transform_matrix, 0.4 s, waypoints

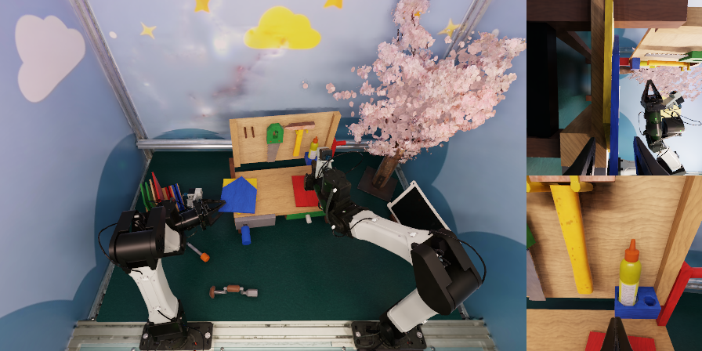R 450 -108 259, 98 14 -14, 13 -99 -2, 1. L 364 198 135, 46 -89 -2, 1 -2 100, 36. Camera -124 68 897, 63 -1 -77, -1 -100 1
right matrix: 0.138 0.135 0.981 0.450 0.000 -0.991 0.136 -0.108 0.990 -0.019 -0.137 0.259; gripper: 0.001
left matrix: 0.887 0.013 0.462 0.364 0.462 -0.021 -0.886 0.198 -0.002 1.000 -0.025 0.135; gripper: 0.036

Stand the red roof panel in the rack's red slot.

right matrix: 0.368 0.216 0.904 0.437 0.084 -0.976 0.199 -0.151 0.926 0.002 -0.377 0.209; gripper: 0.000
left matrix: 0.886 0.019 0.463 0.364 0.463 -0.028 -0.886 0.199 -0.004 0.999 -0.033 0.135; gripper: 0.000
